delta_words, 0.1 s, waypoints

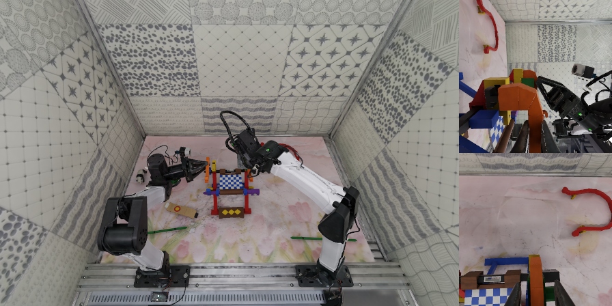R 81 636 492, -2 77 64, 100 0 3, 34. L -98 654 475, 95 0 31, 0 -100 -1, 13. Camera 881, 0 77 64, 100 0 0

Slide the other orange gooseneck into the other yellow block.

R down 4 away 4 tipaway 0 open 1 L right 0 tipnear 1 close 13
